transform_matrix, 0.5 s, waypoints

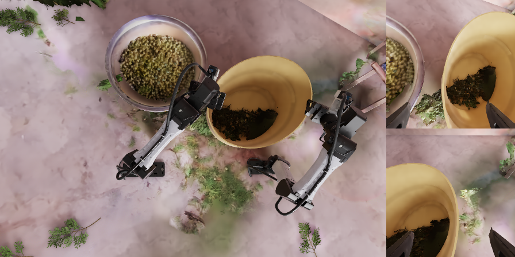R 237 -400 349, 72 -14 -68, -30 -94 -13, 91. L 299 29 343, 53 -47 -70, -45 -86 24, 91. Camera 5 202 1283, 15 -10 -98, -2 -99 10
right matrix: 0.624 -0.302 0.721 0.237 -0.298 -0.945 -0.139 -0.400 0.722 -0.128 -0.679 0.349; gripper: 0.091
left matrix: 0.722 -0.447 0.528 0.299 -0.186 -0.860 -0.475 0.029 0.666 0.245 -0.704 0.343; gripper: 0.091

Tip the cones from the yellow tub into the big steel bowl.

right matrix: 0.620 -0.317 0.718 0.237 -0.317 -0.938 -0.141 -0.401 0.718 -0.141 -0.682 0.350; gripper: 0.092
left matrix: 0.733 -0.449 0.510 0.298 -0.183 -0.853 -0.488 0.027 0.655 0.264 -0.708 0.342; gripper: 0.092
